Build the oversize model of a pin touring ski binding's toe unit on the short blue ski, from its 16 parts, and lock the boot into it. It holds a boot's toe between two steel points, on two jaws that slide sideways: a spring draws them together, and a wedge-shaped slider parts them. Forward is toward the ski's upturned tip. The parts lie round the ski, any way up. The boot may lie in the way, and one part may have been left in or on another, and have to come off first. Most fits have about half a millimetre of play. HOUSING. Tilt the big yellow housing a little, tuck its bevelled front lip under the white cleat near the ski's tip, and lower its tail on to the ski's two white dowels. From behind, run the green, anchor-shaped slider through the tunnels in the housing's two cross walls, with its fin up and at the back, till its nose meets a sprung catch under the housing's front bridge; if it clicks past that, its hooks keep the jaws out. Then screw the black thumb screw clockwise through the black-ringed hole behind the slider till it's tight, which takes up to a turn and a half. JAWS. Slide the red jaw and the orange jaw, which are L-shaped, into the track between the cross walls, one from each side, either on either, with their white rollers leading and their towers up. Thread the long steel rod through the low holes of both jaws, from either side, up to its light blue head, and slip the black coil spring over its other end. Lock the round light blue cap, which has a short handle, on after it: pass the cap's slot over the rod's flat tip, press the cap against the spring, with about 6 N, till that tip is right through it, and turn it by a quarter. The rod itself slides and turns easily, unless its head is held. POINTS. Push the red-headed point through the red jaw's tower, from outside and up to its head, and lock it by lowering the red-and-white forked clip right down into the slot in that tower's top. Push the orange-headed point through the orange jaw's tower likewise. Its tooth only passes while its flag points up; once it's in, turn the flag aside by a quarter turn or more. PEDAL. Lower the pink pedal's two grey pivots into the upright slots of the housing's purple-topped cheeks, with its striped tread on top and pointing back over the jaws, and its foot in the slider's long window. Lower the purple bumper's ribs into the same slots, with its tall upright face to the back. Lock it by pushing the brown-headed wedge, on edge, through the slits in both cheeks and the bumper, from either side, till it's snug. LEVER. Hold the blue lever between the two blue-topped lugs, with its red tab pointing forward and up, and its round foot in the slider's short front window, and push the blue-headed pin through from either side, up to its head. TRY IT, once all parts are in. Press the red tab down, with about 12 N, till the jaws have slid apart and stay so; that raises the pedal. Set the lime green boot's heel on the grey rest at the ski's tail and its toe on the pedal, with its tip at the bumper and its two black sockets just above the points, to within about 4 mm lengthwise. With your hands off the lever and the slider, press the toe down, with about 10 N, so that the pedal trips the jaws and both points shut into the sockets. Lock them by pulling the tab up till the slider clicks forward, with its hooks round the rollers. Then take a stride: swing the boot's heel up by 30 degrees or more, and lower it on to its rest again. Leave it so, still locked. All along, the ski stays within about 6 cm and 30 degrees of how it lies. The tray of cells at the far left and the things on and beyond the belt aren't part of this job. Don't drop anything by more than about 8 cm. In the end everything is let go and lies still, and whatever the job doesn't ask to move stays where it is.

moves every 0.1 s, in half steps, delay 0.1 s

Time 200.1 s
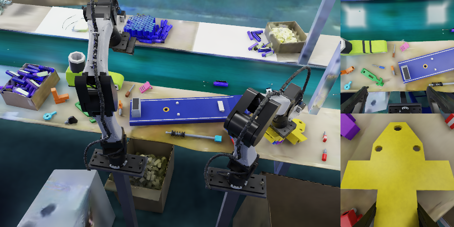C548 R610731432532592524557502418052 L457667475509588547598501479093

hold
hold
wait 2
R502500500500500500523
R500500502500500500523
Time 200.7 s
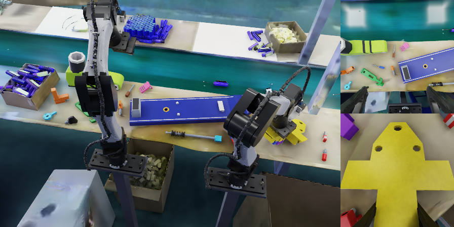C548 R610731432532592524556502417053 L457667475509588547598501479093

R500500502500498500520
hold
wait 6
R489476496
R482450487
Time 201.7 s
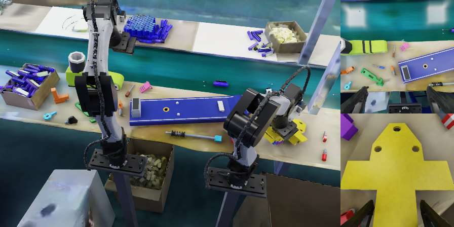C548 R610730431533592523556501417073 L457667475509588547598501479093

R473428482
R468416479
R473448480
R477482479493502507500
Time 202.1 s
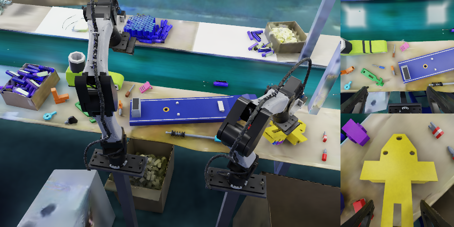C548 R608718431536589528558502418073 L457667475509588547598501479093

R483504482491502509500
R488504488493502507500
R493500493497502505500
R495498495
